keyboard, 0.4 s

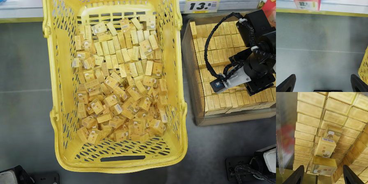R 293 831 282, 4 100 5, -42 -3 91, 67. L -400 691 262, -4 89 45, 100 0 10, 94. Camera 985, 0 96 28, 100 0 0

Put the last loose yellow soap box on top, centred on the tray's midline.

R> d16 r58 w6 i8 q1 j1 z27
